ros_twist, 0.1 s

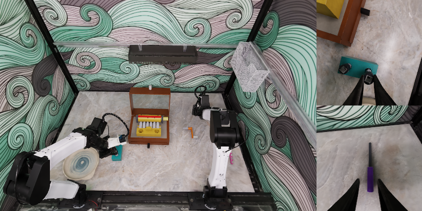R 538 -331 45, 69 -10 -72, -14 -99 0, 38. L 221 174 73, 12 -41 -91, -96 -29 0, 23. Camera -172 -52 900, 66 0 -75, 0 -100 1

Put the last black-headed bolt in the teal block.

right_twist: {linear: {x: 0.000, y: 0.000, z: 0.000}, angular: {x: 0.00, y: 0.00, z: 0.00}}
right_gripper: {position: 0.038}
left_twist: {linear: {x: 0.005, y: 0.012, z: -0.034}, angular: {x: 0.07, y: 0.03, z: -0.01}}
left_gripper: {position: 0.000}
